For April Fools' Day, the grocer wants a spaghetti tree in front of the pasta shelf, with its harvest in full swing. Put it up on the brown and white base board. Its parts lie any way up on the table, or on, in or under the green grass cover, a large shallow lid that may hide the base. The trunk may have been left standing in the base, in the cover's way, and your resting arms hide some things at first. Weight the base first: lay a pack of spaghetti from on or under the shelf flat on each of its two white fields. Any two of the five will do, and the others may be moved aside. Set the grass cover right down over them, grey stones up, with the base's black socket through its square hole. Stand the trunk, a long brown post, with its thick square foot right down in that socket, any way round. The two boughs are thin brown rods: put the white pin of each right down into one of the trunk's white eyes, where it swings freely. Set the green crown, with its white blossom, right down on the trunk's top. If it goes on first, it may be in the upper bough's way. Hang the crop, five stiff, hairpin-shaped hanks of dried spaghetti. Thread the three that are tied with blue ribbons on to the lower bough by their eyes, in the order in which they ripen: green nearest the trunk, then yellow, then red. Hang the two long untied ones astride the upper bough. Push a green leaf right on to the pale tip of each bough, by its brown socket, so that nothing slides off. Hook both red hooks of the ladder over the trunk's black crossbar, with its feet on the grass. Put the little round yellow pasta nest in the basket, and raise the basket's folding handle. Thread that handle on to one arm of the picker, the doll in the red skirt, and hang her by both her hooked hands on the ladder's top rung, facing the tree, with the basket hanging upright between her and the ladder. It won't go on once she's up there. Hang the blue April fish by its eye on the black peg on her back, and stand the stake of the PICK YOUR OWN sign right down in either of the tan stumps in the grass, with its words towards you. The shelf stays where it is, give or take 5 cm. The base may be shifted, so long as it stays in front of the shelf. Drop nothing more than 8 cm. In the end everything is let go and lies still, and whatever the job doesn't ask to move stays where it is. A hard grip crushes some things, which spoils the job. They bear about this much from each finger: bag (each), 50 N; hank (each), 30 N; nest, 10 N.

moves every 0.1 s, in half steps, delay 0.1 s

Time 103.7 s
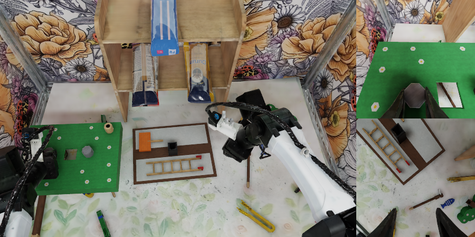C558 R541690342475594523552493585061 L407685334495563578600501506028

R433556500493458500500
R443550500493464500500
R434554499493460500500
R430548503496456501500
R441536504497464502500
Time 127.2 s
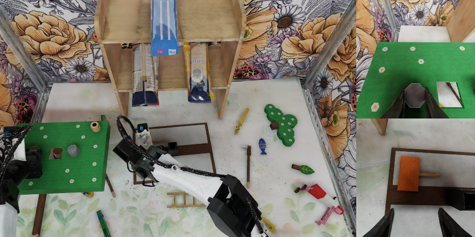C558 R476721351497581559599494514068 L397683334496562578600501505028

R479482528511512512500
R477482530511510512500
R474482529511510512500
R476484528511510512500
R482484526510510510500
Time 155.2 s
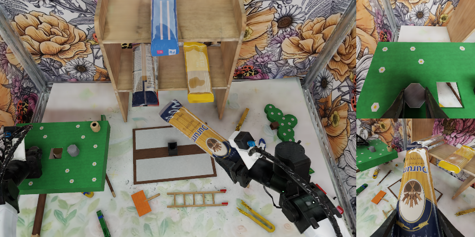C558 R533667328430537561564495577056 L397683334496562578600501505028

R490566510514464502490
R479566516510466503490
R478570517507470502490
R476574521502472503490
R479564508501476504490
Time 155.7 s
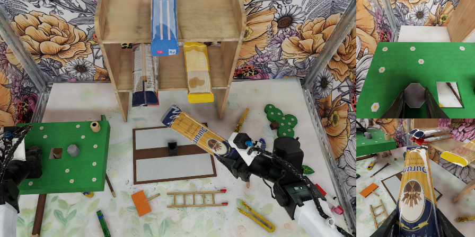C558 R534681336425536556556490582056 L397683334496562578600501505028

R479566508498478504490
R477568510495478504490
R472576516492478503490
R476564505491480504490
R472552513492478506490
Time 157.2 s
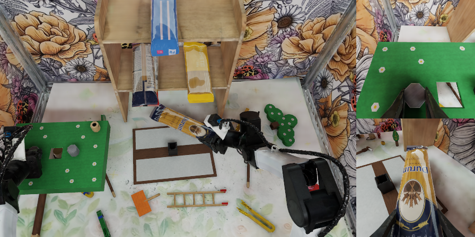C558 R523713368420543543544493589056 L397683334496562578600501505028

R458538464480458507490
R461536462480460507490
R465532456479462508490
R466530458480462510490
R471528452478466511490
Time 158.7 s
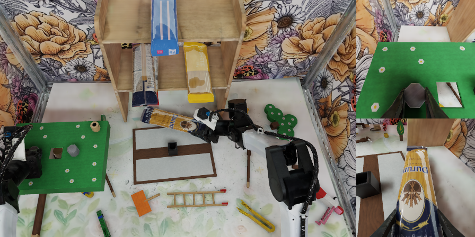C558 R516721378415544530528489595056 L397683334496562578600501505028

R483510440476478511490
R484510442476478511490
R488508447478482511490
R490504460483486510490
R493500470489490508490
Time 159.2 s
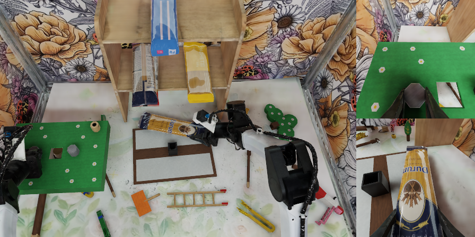C558 R514722374413544523523495597056 L397683334496562578600501505028

R496502478492492506490
R498502484494494505490
R500504490
R502506493
R502506496
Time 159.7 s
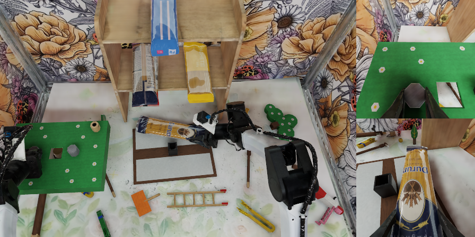C558 R513721371411541517518499598056 L397683334496562578600501505028

R503506498
R503506500
R501502502
hold
hold
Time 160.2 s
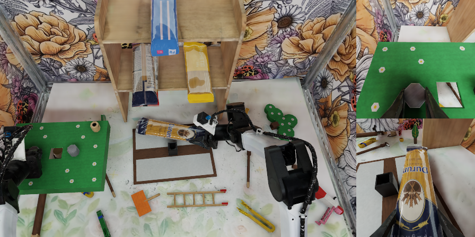C558 R513722370410541516518500598056 L397683334496562578600501505028

hold
R497510500502496499490
R492520496503492500490
R491524502503492500490
R489520508506492501490
R490510510504496502490
R492512509502498499490
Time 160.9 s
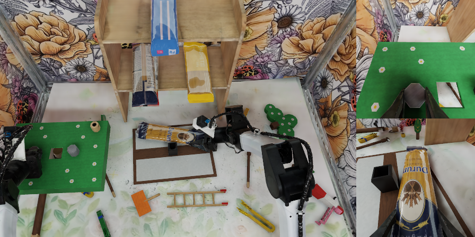C558 R513727370410542514515500599056 L397683334496562578600501505028

R494510505
R495510506
R496508505499502498523
R496508505499502498523
R496512505499502496515
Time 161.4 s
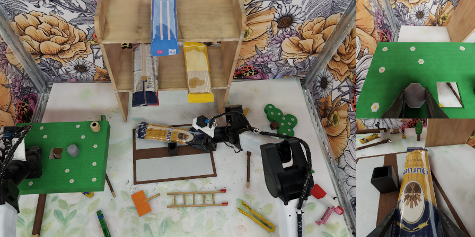C558 R512726370409539512513499599070 L397683334496562578600501505028

R502524503494506489500
R504530502492508489500
R507534500489508488500
R526534495490506490500
R540530487491502492500
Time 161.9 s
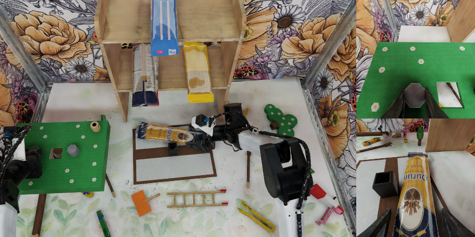C558 R511725370408538512512497599077 L397683334496562578600501505028

R544522485494500495500
R545518486
R542512486
R534508485
R528504484
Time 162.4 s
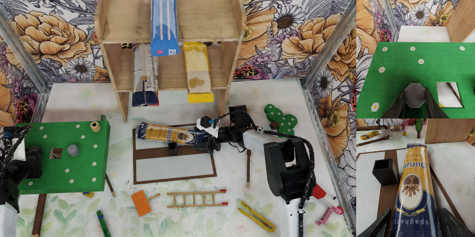C558 R517728370410542512513499599077 L397683334496562578600501505028

R525500486498500501500
R524498489
R524494492497502502500
R521490494
R515490494500502503492
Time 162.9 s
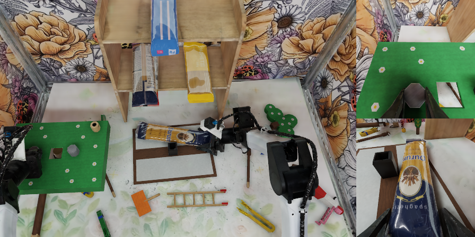C558 R521729370411543513514499599077 L397683334496562578600501505028

R511488492500500503492
R508488491500500503484
R508488494501500502484
R509488496501500502484
R508488494501500502484
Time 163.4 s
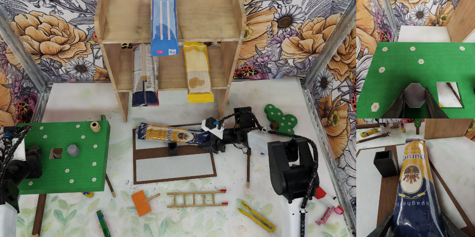C558 R521729369410542513514500599060 L397683334496562578600501505028

R508488494501500502484
R506488495501500502484
R505490496500500500492
R502490499500500503492
R500490500500500503492
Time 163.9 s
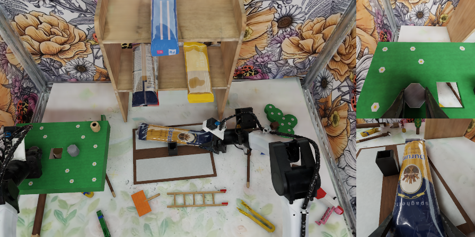C558 R522729369410542513514500599059 L397683334496562578600501505028

R500492500
R498492501
R498492501
R498492501
R498492501
R498492501
R498492501
R498492501
R498492501
R498492501
R498492501
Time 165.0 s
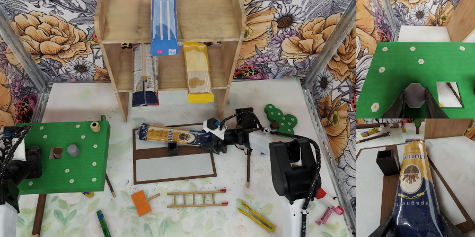C558 R522729369410543513515500599059 L397683334496562578600501505028

R498494501
R496494491498490501490
R494496479493480500490
R490494483493474500490
R484498489495472504490
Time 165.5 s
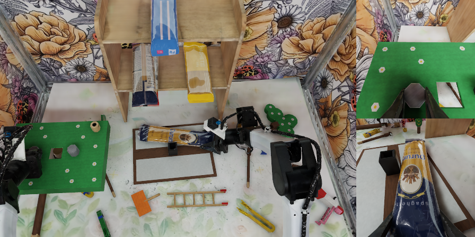C558 R523728368411544510513503599058 L397683334496562578600501505028

R478506497498472507490
R475512496497472510490
R475510496498474511490
R473506498498476511490
R476506491497480512490
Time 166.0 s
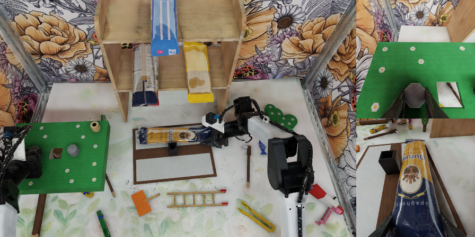C558 R523727371412547501502502600058 L397683334496562578600501505028

R476508491497484512490
R477508492497486512490
R476510498500488513490
R476510501500488513490
R478510497500490513490
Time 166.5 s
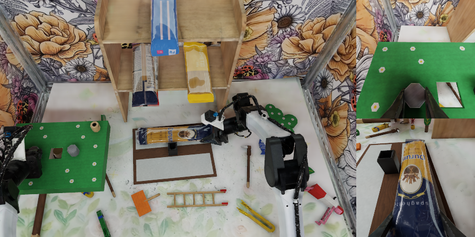C558 R522727373412547498498501600058 L397683334496562578600501505028

R478508494498490511490
R478510491497492512490
R477510490497492512490
R478510491497492512490
R478510491497492512490
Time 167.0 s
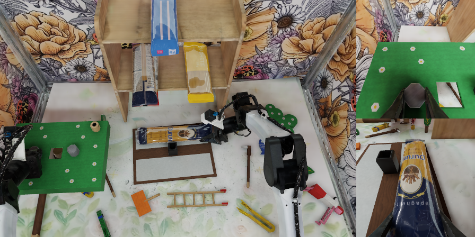C558 R522727374412547497497500600058 L397683334496562578600501505028

R482508493498492511490
R486504491499494508490
R488498491498496504490
R491496492
R494496495
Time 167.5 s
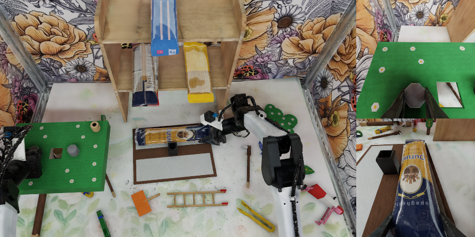C558 R520728373410543495495501600058 L397683334496562578600501505028

R499496498
R501496502
R502496503
R502496503
R502496503
R502496503
R501496502
hold
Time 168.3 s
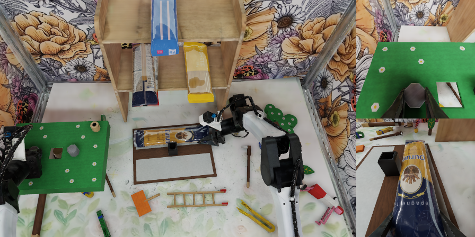C558 R519728372410543494494501600058 L397683334496562578600501505028

hold
hold
R500498500501500502518
R500498500501500502518
R501506502502500496513
R510526503501502484500
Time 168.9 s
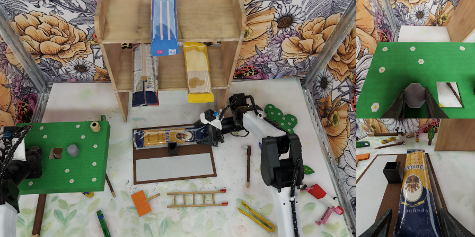C558 R518724372407535492492501600075 L397683334496562578600501505028

R512536503502504479500
R514536502500504477500
R513538500499504478500
R513538500499504478500
R513534500500504480500
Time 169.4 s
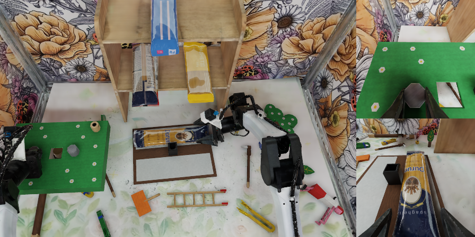C558 R518723373407535493492500600075 L397683334496562578600501505028

R510530500500504483500
R509522498499502488500
R506512501501502492500
R502502503
hold
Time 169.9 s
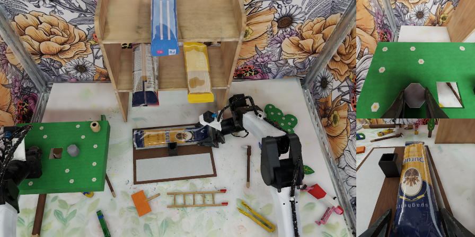C558 R519728372410542494493501600075 L397683334496562578600501505028

R498494501
R498494501
R498494501
R498492501
R498492501
R500494500
R500494500
R498494501
R498494501
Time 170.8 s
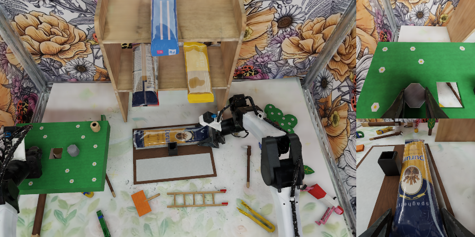C558 R519728372410543494494501600075 L397683334496562578600501505028

R498496501
R505478504
R511460504497502502500
R510444513507506502519
R507430520515510504519
R507440502512514503510
R502460486510516503500
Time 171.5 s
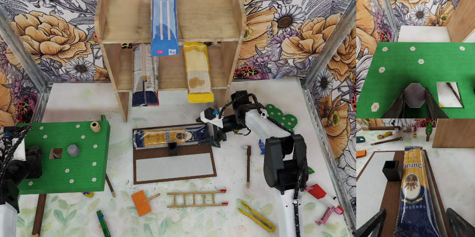C558 R520720373409542497496498600093 L397683334496562578600501505028

R502480466504520502500
R502488459503524500500
R504484455502532499500
R500474457504536499500
R500468457504542499500
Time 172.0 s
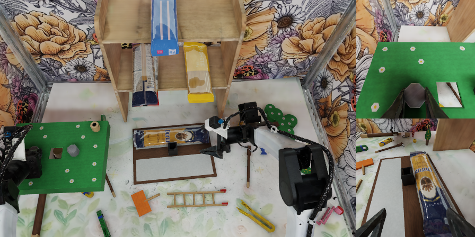C558 R522715360409542508509501600093 L397683334496562578600501505028

R503466460503546498500
R504476485503538498500
R506474498503542498500
R508476504502550499500
R513476498498558497500
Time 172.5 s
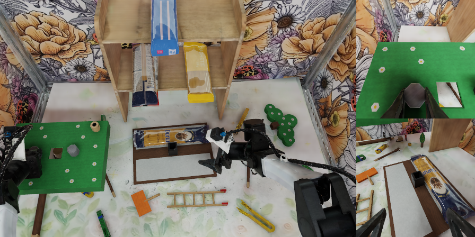C558 R523709348414543526530502595093 L397683334496562578600501505028

R513462510500562497500
R515454526505564496500
R520460527502568496500
R524468525501568494500
R527468522501570494500
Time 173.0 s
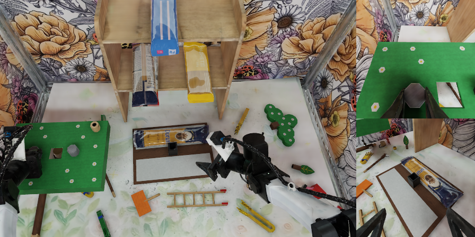C558 R523701343427546550558503582093 L397683334496562578600501505028

R531468522502570496500
R533468518501572494500
R535468516501572494500
R534464515501572494500
R528452517505568496500
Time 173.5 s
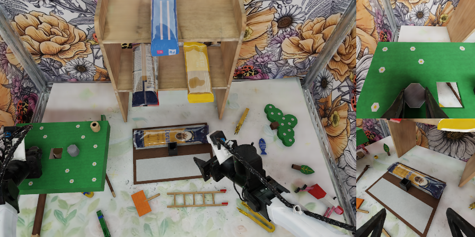C558 R524694341448547571581501558093 L397683334496562578600501505028

R521436522510564500500
R515426536513560500500
R510428547513556500500
R510434573510552500500
R507452590509548498500
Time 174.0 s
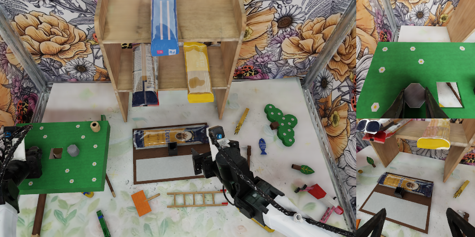C558 R524682343470545584594500533093 L397683334496562578600501505028

R509476578505538496500
R509480576505534496500
R512478576506530498500
R511474582507528500500
R510482563507522500500
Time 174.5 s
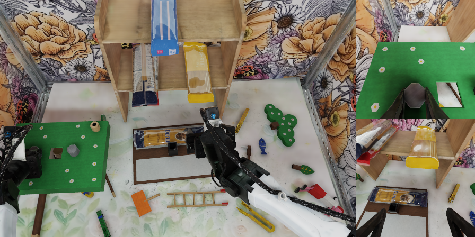C558 R523677354484545588598499518093 L397683334496562578600501505028

R510488553506520498500
R506490548506520498500
R505486554507520500500
R506490548507518500500
R508490544507516500500
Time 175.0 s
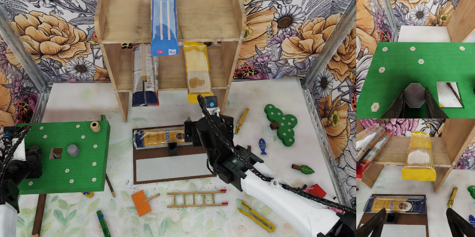C558 R522675361489545589599499512093 L397683334496562578600501505028

R506490541507514500500
R503488540509512498500
R501488542509512498500
R503490540509512498500
R503492538509512498500
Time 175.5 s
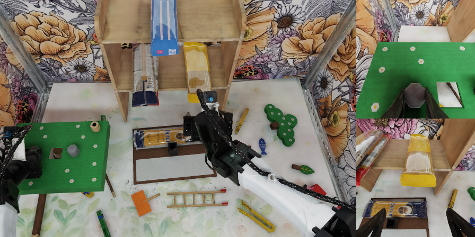C558 R522673364490545589599500511093 L397683334496562578600501505028

R506494531507512500500
R506496528507512500500
R506494528507512500500
R506496528509512498500
R506496528508510497500
R507496522507510500500
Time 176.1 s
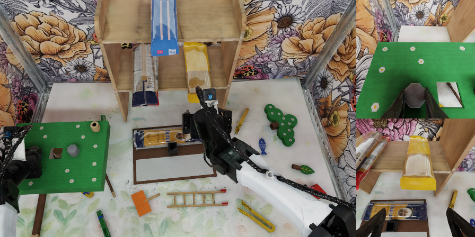C558 R522673366492544589600500509093 L397683334496562578600501505028

R505490516507506500500
R502484509507504502500
R498486504
R497494502
hold
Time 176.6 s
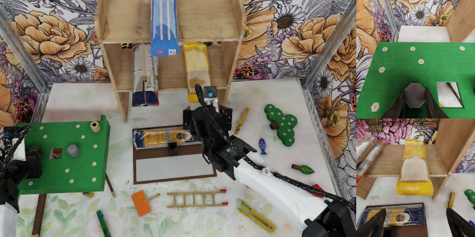C558 R523672368496541591600499505093 L397683334496562578600501505028

R497504500
R497504500
R497504500
R499504498
R499502498
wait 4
R493504520499494498500
R484506542499492498500
R485510566499492498500
R489514578499494498500
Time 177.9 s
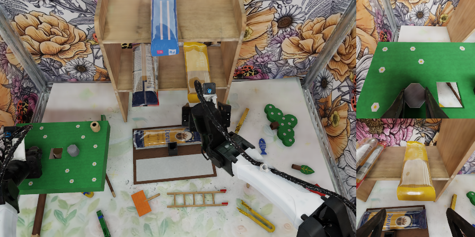C558 R522672373495541591600500505093 L397683334496562578600501505028

R492514573
R493510568
R491504542
R492506536
R492508533500496497500
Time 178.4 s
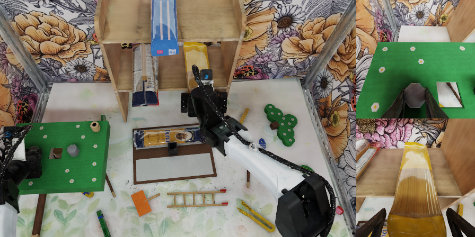C558 R521676386495542590600500506093 L397683334496562578600501505028

R494506532
R497510530
R498512524
R500508523
R499506518
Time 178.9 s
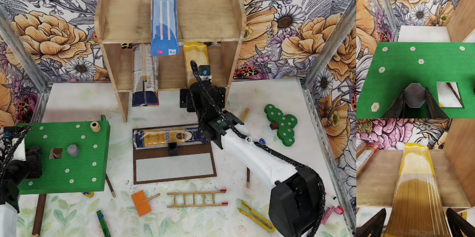C558 R520677391495542591600499506093 L397683334496562578600501505028

R500504517
R500502517502500499500
R500502520
R500504517
R502504513
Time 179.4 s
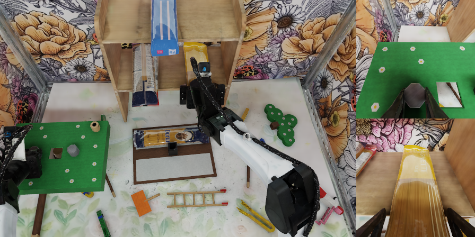C558 R520677395495542591600500505093 L397683334496562578600501505028

R503504508
R502504503499500498493
R501506502499500498493
R501506502
R501506502
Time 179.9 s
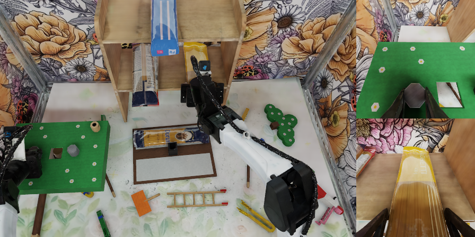C558 R520677396496541591600500505087 L397683334496562578600501505028

R503506500
hold
R502500499499500498491
R500500500499500498491
R500500500500500500483
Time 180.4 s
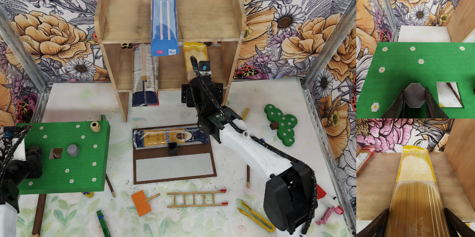C558 R521678396496541591600500505083 L397683334496562578600501505028

R502502499500500500483
R502502499500500500483
R502502499500500500491
R502502499500500500491
R502502499500500500491
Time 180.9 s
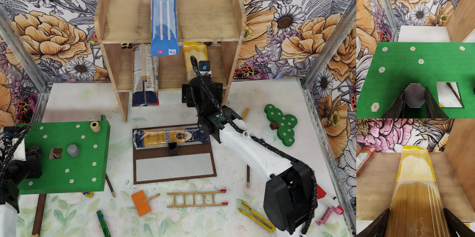C558 R521678396496542591600500505081 L397683334496562578600501505028

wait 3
R504482495502502499490
R504464489503506500490
R507456462504506502490
R510450433505508504490
R515450436505510504490
R512452423505508504490
R510454420506508505490
R514456405506508505490
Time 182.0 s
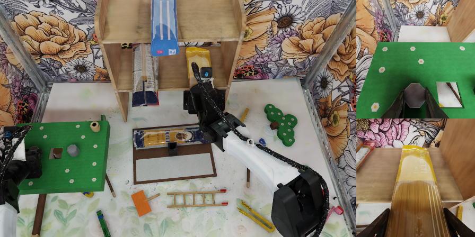C558 R522677387498543590600498503081 L397683334496562578600501505028

R510456423506506505490
R509458426505506504490
R513462420507508502490
R516464405504508502490
R514464422504508502490
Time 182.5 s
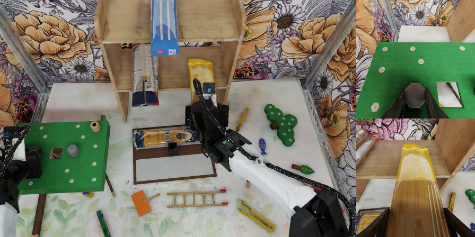C558 R524677372499545589600497502081 L397683334496562578600501505028

R510464423505504504490
R507464420508502504490
R505464406508500504490
R502462429508500504490
R491458434508490507490
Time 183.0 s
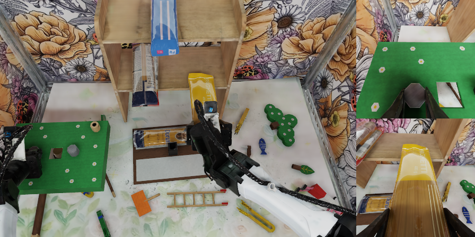C558 R524676356497546589600496505081 L397683334496562578600501505028

R484456432509480508490
R480454427509476508490
R479452438510472510490
R482446456512470513490
R489438468516472515490
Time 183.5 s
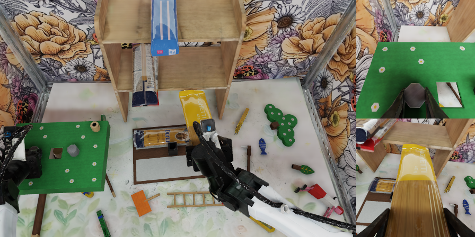C558 R522679342487550585598493519081 L397683334496562578600501505028

R491428472519472518490
R496424471521464522490
R502426466520456523490
R504428462520448523490
R498424461521442524490
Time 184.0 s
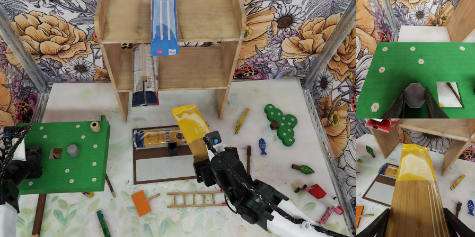C558 R525683333470555578592494539081 L397683334496562578600501505028

R491420462525438526490
R486420461526434525490
R482424466531434524490
R477426470534432525490
R472436476537432522490
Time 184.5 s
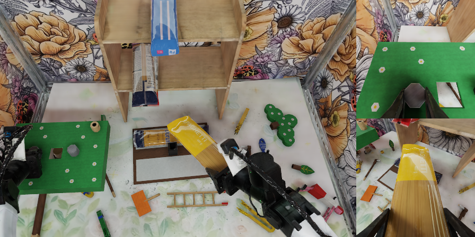C558 R531683327446553565577500564081 L397683334496562578600501505028

R468440481538432521490
R464450489541430522490
R461462494540430520490
R460482500537430520490
R457494500533430518490
